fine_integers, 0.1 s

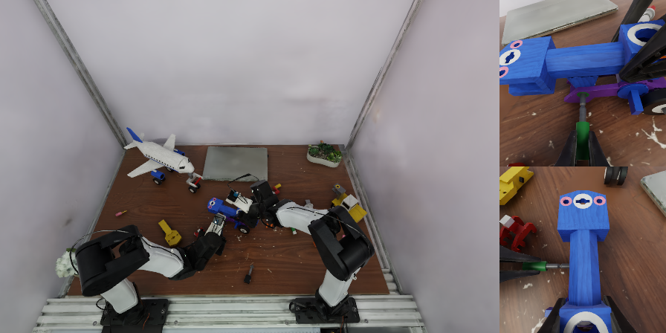R 316 -17 70, 27 66 -70, 93 -38 0, 36. L 268 55 35, 82 -27 -50, -38 -92 -13, 13. Camera -120 -53 896, 63 -1 -78, -1 -100 1
31612,-1727,6990,-21184,-14236,-9000,3589,26815,5463,3457,25823,-6176,15173,1264

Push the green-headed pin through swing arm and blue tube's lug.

31119,-1385,6980,-20945,-14288,-8772,2126,28288,4798,3466,25703,-6067,15312,1018
